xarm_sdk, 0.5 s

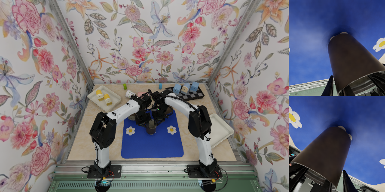R 270 -23 96, -37 28 -89, 21 -90 -37, 16. L 256 44 95, -18 -28 -94, 19 -95 24, 13. Camera -130 53 883, 64 1 -77, 0 -100 -1
right.set_servo_cartesian([270.2, -23.5, 95.5, -157.3, 16.2, 19.9])
right.set_gripper_position(145)
left.set_servo_cartesian([256.1, 44.0, 95.4, 165.5, 12.9, 7.8])
left.set_gripper_position(121)

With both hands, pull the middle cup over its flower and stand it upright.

right.set_servo_cartesian([264.0, -33.2, 108.0, -157.0, 17.3, 20.4])
right.set_gripper_position(363)
left.set_servo_cartesian([252.2, 49.6, 103.5, 165.6, 12.8, 7.4])
left.set_gripper_position(360)
